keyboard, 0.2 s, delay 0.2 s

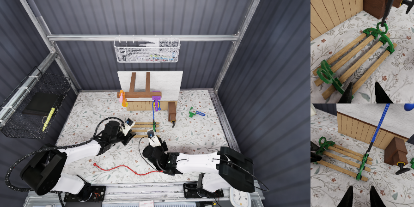R -3 751 372, -16 40 90, 94 -23 27, 24. L -144 805 435, 56 61 56, 71 0 -70, 31. Camera 891, 0 77 64, 100 0 0

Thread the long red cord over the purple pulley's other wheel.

R> d2 f4 s17 k8 q5 l7 x1
